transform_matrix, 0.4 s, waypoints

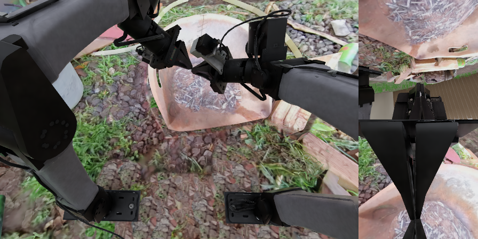R 357 -36 199, 37 80 -48, 93 -32 19, 1. L 362 -12 216, -8 -69 -72, 93 -31 19, 1. Camera 53 0 590, 37 2 -93, 2 -100 -2
right matrix: 0.003 0.929 0.369 0.357 0.513 -0.319 0.797 -0.036 0.858 0.187 -0.478 0.199; gripper: 0.001
left matrix: 0.356 0.931 -0.081 0.362 0.654 -0.310 -0.690 -0.012 -0.667 0.193 -0.720 0.216; gripper: 0.001

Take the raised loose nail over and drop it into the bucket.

right matrix: 0.005 0.930 0.366 0.358 0.509 -0.318 0.800 -0.036 0.861 0.183 -0.475 0.199; gripper: 0.020
left matrix: 0.367 0.927 -0.077 0.362 0.656 -0.317 -0.685 -0.012 -0.659 0.201 -0.725 0.218; gripper: 0.000
